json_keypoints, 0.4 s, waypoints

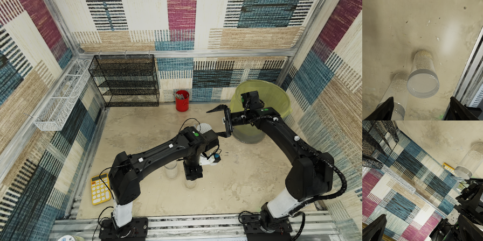R 352 -82 280, 12 93 -36, -79 -13 -59, 94. L 190 13 158, -1 2 -100, -99 -14 1, 77. Camera -120 56 885, 63 -1 -78, -3 -100 -1
{"right": {"points": [337.8, -193.5, 323.6, 397.1, -75.0, 314.1, 306.6, -90.0, 246.4]}, "left": {"points": [190.7, 11.3, 278.0, 141.9, 6.6, 158.2, 237.8, 19.8, 157.8]}}

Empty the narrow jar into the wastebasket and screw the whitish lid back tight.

{"right": {"points": [338.0, -193.6, 323.5, 397.0, -74.9, 314.1, 306.5, -90.0, 246.5]}, "left": {"points": [190.1, 9.6, 266.8, 140.7, 4.7, 147.1, 237.7, 18.1, 146.5]}}
